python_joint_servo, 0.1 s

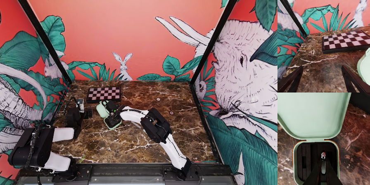R joints 53 131 97 -30 4 13, 341 110 24, 32 29 -90, 62 -79 -3, 10. L joints -5 86 21 43 -10 9, 384 324 107, 91 15 -38, 8 -98 -19, 91. Camera -105 -49 869, 64 -2 -77, -1 -100 2
right.servo_j([0.923, 2.287, 1.694, -0.524, 0.077, 0.219])
right.gripper.move(0.010)
left.servo_j([-0.080, 1.496, 0.374, 0.748, -0.170, 0.152])
left.gripper.move(0.091)

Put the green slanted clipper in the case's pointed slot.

right.servo_j([0.923, 2.300, 1.692, -0.524, 0.080, 0.218])
right.gripper.move(0.004)
